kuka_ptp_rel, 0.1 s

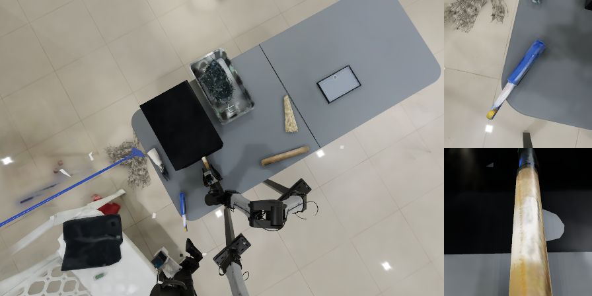R joints 47 135 66 35 57 28, 437 29 16, 92 -24 -31, -25 -97 1, 48. L joints 13 77 99 -84 6 11, 277 278 319, 48 1 -88, 1 -100 0, 95. Camera 439 -65 960, 3 -4 -100, -66 -75 1

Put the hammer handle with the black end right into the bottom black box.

R: PTP_REL {A1 0.03, A2 0.00, A3 -0.01, A4 -0.04, A5 0.03, A6 0.13}
R: GRIP(47.1)
